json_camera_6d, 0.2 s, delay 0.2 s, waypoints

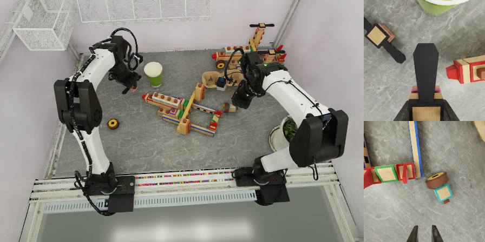R 222 -78 825, -16 28 95, 46 -83 32, 15. L -228 -164 908, 12 30 95, 86 45 -25, 31. Camera 844, -2 -47 -88
{"right": {"position": [0.222, -0.078, 0.825], "rotation": [-0.874, -0.487, 0.000, 0.460, -0.826, 0.324], "gripper": 0.015}, "left": {"position": [-0.228, -0.164, 0.908], "rotation": [0.498, -0.843, 0.203, 0.858, 0.447, -0.251], "gripper": 0.031}}

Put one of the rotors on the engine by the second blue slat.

{"right": {"position": [0.223, -0.077, 0.825], "rotation": [-0.874, -0.487, 0.006, 0.462, -0.826, 0.323], "gripper": 0.014}, "left": {"position": [-0.175, -0.156, 0.872], "rotation": [0.693, -0.712, 0.111, 0.699, 0.627, -0.344], "gripper": 0.000}}
